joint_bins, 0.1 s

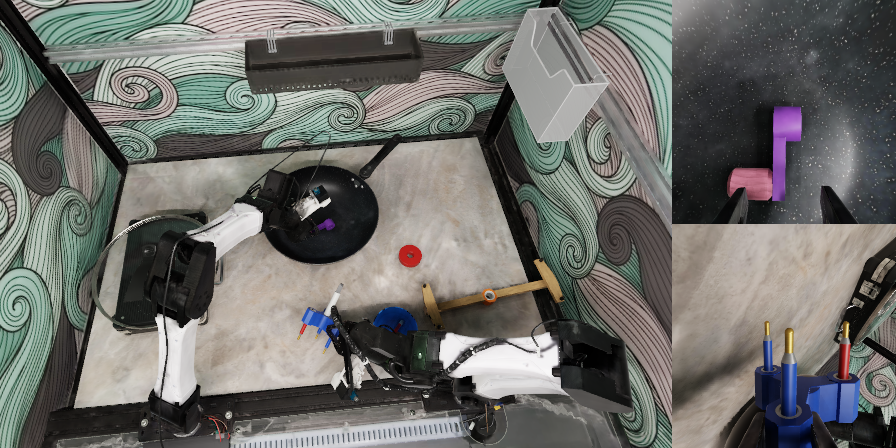R joints 73 62 23 -1 16 -102, 135 -30 100, 50 61 -62, 1 71 70, 24. L joints -28 126 91 -26 20 31, 438 10 51, 25 -52 -81, -90 -44 1, 43. Camera -116 -31 968, 52 -2 -86, -9 -100 -3

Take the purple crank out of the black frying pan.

128 128 128 128 128 128 0 128 128 129 127 128 128 115
